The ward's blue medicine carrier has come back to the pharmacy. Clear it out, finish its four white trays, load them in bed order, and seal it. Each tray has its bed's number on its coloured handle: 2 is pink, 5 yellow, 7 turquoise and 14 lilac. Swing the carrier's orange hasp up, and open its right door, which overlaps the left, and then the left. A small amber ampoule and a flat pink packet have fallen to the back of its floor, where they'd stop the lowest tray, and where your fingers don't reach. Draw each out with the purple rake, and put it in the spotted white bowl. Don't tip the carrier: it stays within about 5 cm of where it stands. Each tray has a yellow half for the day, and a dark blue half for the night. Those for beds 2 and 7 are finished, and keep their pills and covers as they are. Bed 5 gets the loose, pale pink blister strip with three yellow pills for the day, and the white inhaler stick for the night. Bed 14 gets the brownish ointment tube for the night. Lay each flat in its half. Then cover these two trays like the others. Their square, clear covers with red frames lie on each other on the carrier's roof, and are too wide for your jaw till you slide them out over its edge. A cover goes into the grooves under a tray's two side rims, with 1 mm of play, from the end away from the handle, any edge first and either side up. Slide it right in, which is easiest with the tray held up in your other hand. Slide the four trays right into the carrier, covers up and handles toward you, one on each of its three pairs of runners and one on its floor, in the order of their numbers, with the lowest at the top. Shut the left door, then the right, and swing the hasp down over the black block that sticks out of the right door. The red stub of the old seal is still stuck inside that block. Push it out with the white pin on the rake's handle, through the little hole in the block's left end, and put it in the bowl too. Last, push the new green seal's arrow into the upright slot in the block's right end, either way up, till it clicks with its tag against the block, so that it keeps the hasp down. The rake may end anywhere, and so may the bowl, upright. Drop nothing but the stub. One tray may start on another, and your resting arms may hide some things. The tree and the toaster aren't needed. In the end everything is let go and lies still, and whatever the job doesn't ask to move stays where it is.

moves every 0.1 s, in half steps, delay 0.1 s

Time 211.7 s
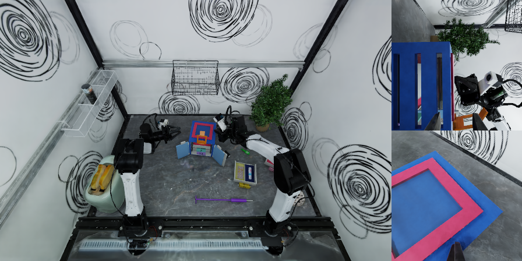C550 R530686400446557561575500566000 L477685401596501529502400499030

R500512498
R502512498
R502512496
R494512497
R486512498496498498500
R476512499498496498500
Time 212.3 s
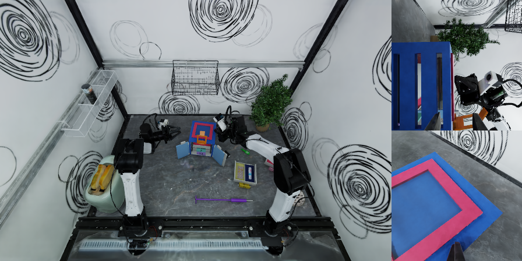C550 R529686400445557562575500566000 L477685401596501529502400499030

R472512499498494498500
R471512497498494498500
R470512498496494500500
R467512496496494500500
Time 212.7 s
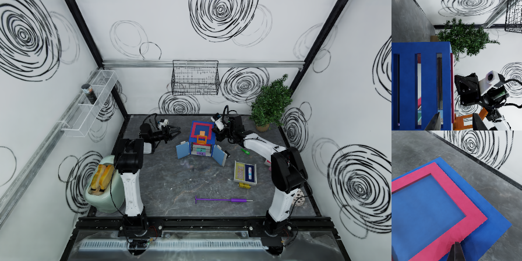C550 R526686401444556561573499568000 L477685401596501529502400499030

R465512494496494500500
R465512492496492498500
R467512492496492498500
R469512494496492498500
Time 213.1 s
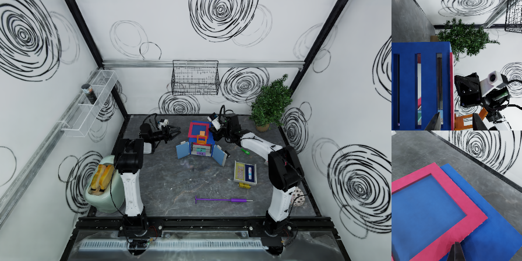C550 R521686402442556560572499570000 L477685401596501529502400499030

R469512492496494500500
R477512491496494498500
R485512490496496498500
R491512491496496498500
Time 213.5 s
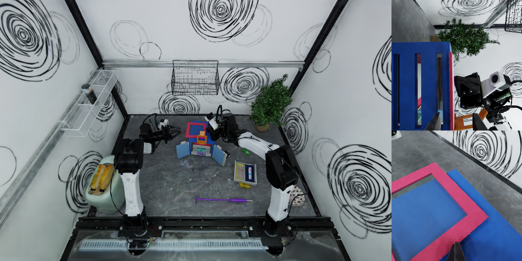C550 R518686402441555559570499571000 L477685401596501529502400499030

R495512491494498499500
R495512491494498499500
R495512491494498499500
R495512491
R495512491
